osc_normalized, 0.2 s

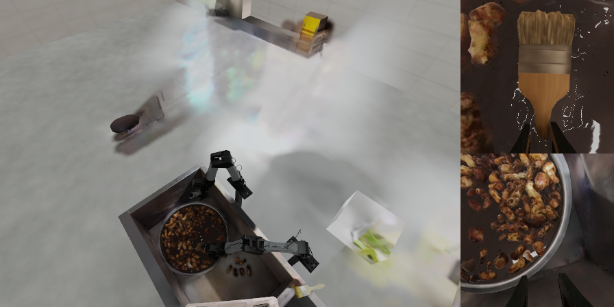R 273 -440 -72, 40 -9 -91, -22 -98 0, 34. L 416 -116 -270, 25 -39 -89, -82 -57 2, 21. Camera 532 257 1447, -37 -47 -80, -78 62 0

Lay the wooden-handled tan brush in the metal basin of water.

[0.000, 0.000, 0.000, 0.000, 0.000, 0.000, 0.28, 0.001, 0.000, 0.001, 0.001, 0.001, -0.002, 0.76]
